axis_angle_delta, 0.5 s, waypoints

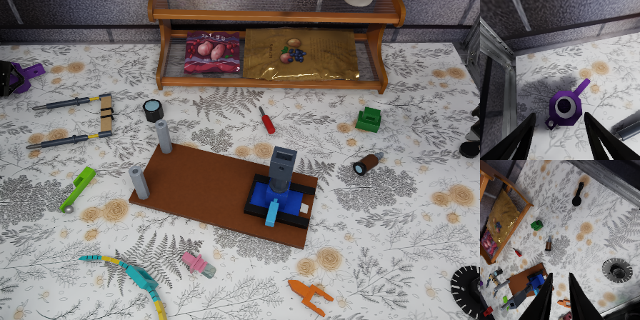R 281 -322 205, 48 -4 -88, -68 -65 -34, 24. L 583 478 46, 69 -13 -71, -20 -98 -2, 73. Camera -30 4 590, 59 -2 -81, -2 -100 1

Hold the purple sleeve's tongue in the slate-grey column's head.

right rotation: 0.11 -0.99 0.10 0.1; gripper: 2.4
left position: 1.7 -0.8 -1.4; rotation: -0.87 -0.49 -0.09 0.7
